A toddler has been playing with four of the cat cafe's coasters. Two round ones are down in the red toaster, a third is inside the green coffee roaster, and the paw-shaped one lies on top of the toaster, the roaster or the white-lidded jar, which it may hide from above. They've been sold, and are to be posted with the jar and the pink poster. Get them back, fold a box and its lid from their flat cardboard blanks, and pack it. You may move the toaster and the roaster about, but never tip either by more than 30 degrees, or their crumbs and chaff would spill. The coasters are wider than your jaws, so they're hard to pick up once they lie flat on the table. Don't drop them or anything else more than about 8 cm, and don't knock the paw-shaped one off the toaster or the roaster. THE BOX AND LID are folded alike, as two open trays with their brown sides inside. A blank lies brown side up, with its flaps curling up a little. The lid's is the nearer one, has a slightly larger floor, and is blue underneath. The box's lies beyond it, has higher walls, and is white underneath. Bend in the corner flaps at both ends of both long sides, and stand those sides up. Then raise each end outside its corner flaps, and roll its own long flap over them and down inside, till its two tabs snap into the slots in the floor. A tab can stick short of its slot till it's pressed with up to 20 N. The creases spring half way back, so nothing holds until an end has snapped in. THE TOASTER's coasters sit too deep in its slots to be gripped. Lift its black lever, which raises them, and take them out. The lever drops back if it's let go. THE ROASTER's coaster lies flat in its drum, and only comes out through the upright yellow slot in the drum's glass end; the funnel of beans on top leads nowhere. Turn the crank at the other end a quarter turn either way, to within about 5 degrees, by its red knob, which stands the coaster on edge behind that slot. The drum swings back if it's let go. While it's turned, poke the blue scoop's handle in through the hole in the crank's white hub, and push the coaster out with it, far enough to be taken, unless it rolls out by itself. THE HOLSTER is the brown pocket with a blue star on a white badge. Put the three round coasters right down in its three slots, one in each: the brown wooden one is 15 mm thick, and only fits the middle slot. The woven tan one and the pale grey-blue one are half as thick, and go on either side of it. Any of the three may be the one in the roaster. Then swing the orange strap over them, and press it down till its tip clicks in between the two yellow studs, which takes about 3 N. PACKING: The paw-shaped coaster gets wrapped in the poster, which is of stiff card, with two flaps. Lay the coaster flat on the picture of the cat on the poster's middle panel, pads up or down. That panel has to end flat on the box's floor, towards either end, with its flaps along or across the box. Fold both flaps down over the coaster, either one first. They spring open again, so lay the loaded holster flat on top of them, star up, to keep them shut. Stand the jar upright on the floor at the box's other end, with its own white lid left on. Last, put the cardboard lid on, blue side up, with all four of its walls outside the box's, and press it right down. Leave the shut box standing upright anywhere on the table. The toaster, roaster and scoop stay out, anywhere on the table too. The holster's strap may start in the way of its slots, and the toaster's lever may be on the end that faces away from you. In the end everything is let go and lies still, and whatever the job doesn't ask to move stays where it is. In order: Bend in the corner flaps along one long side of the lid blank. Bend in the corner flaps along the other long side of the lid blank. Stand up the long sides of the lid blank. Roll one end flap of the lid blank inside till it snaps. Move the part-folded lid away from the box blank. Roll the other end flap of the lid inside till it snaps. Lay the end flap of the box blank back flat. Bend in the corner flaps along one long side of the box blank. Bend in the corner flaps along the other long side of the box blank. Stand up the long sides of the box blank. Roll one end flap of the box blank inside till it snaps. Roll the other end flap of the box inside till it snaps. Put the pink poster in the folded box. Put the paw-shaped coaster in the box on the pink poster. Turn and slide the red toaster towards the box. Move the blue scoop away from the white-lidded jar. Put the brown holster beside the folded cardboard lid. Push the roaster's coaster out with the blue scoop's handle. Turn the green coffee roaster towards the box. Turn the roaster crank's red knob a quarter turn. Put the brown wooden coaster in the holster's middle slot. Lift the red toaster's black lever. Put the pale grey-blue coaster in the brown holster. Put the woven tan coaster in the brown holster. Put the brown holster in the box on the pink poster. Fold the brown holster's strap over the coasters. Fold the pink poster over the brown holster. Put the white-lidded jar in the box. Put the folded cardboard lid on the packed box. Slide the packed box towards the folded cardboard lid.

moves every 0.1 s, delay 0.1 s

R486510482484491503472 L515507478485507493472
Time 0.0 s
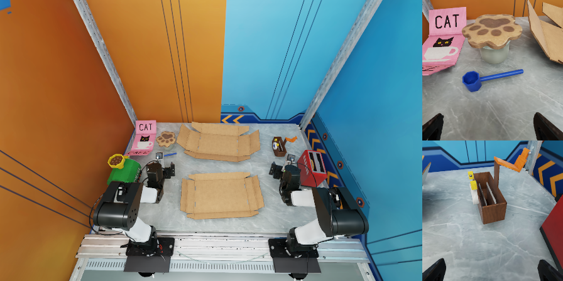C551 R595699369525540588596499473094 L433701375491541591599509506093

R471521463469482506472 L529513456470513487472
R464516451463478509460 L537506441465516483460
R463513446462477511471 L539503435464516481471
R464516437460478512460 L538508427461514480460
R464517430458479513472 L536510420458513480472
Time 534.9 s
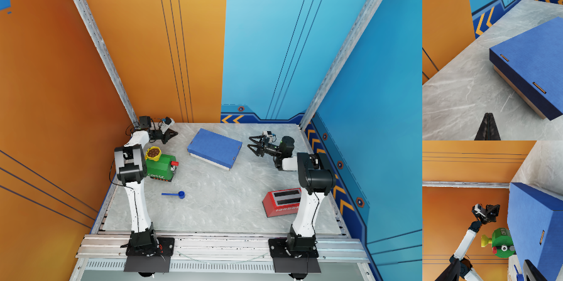C551 R549680394411503546503600500064 L450690419580541543547500412000

R495492496498497499500
R495491496
R495489497
R495488497
R496488497
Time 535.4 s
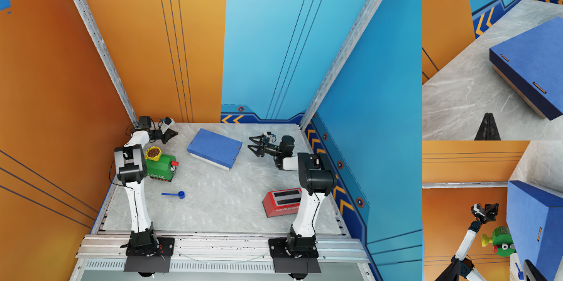C551 R549681394411504545503600496064 L450690419580541543547500412000

R495488497
R496487497
R495487497
R495487497
R495487497
R495487497
R495487497
R496489498
R497493499
R498499499
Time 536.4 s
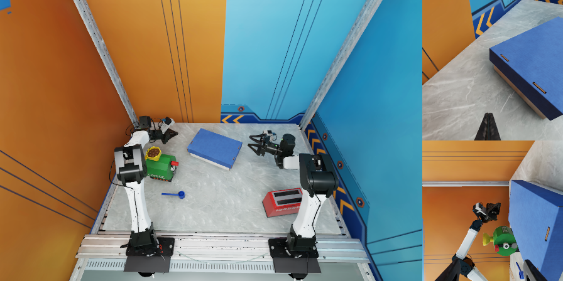C551 R549677394410504544504600499064 L450690419580541543547500412000

R499503499
R499502499
R499502499
R498502499
R498502499
R499502499
R499502499
R499502499
R498502499
R498502499 L512496501496494505500
R499502499 L524491501492488509500
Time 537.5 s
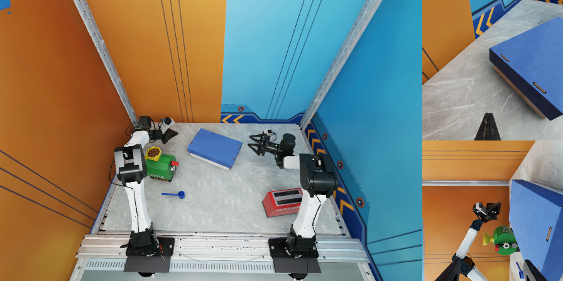C551 R549677393410504544504600499064 L450691419580541543548500412000

R499502499 L533486501489482512500
R499502499 L536477505490479515500
R499502499 L529475508491475516500
R499501499 L522481509489472516500
R499502499 L520489504489474514500
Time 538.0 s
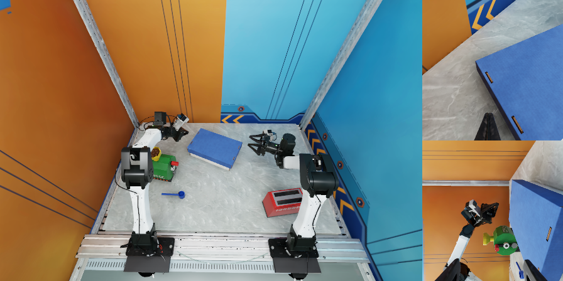C551 R549677393410504544504600499064 L468686417567557548559497420000

R499502499 L522491500491477512500
L515491498494482509500
L516489495498486506500
L519488494501489504500
L524488491502491503500
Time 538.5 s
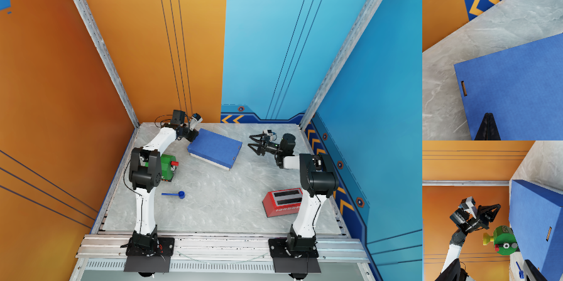C551 R549677393410504544504600498064 L481687413552570549572496430000

L518490494503493502500
L523492494504494501500
L525493494504494501500
L529493492504494501500
L523489496505494500500
